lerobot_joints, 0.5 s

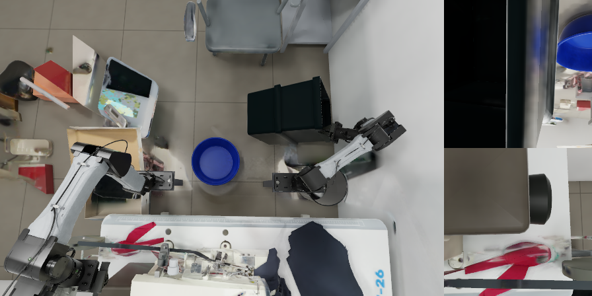R joints -13 76 98 -83 -5 -11, 272 -361 1032, 48 -2 -88, -2 -100 2, 92. L joints 126 168 98 -47 -38 38, -278 513 506, -29 -65 -71, 96 -25 -16, 15. Camera 18 -6 1705, -16 0 -99, -2 100 0
{"right_j1.pos": -13.4, "right_j2.pos": 76.2, "right_j3.pos": 97.7, "right_j4.pos": -83.4, "right_j5.pos": -5.0, "right_j6.pos": -11.4, "right_grip.pos": 100, "left_j1.pos": 126.3, "left_j2.pos": 167.9, "left_j3.pos": 98.2, "left_j4.pos": -46.9, "left_j5.pos": -38.1, "left_j6.pos": 37.8, "left_grip.pos": 17}

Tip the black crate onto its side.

{"right_j1.pos": -13.4, "right_j2.pos": 76.2, "right_j3.pos": 97.7, "right_j4.pos": -83.4, "right_j5.pos": -5.0, "right_j6.pos": -11.4, "right_grip.pos": 100, "left_j1.pos": 122.0, "left_j2.pos": 172.9, "left_j3.pos": 101.5, "left_j4.pos": -49.8, "left_j5.pos": -41.8, "left_j6.pos": 38.1, "left_grip.pos": 0}
